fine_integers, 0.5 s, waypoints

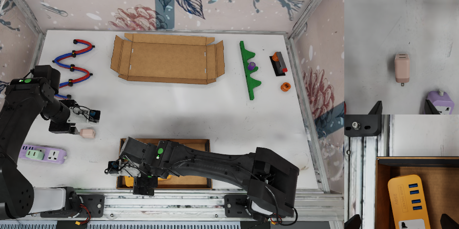R 87 86 70, -15 40 -91, 99 3 -15, 91. L 251 297 112, 0 -14 -99, -100 2 -1, 48. Camera -12 -4 847, 38 -2 -92, 0 -100 2
8727,8607,6959,-19327,-19283,-2503,9068,25142,29682,11160,21318,-21700,1554,4757

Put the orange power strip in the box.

8926,8561,3264,-19390,-19222,-2508,9167,25142,29682,11160,21336,-21662,1543,4832
